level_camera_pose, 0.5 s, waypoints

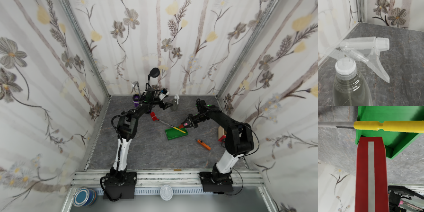R 189 754 431, -73 68 -6, 41 38 -83, 27. L 91 710 636, 92 27 29, 30 1 -95, 96. Camera 897, 1 78 63, 100 -1 0
R547689358427568494541538417027 L523678409592527529530501405096

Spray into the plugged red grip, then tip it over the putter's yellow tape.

R547688356426566492541536416000 L523678409592527529530500405097
